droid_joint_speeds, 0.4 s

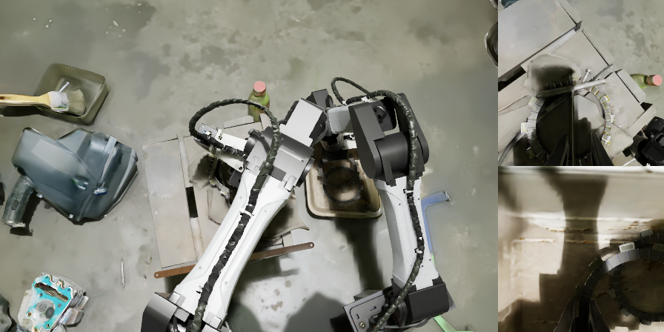R joints -6 156 88 -25 19 104, 394 -358 48, -7 -32 -94, -94 33 -5, 15. L joints -51 134 131 -80 -28 -92, 362 -59 390, 43 22 -88, 66 -74 13, 23. Camera 160 10 1094, 26 -11 -96, -37 -93 1

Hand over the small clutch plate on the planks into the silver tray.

[0.00, 0.09, 0.04, 0.03, 0.01, 0.00, 1.00, 0.00, 0.01, 0.02, -0.02, 0.00, -0.01, 0.75]
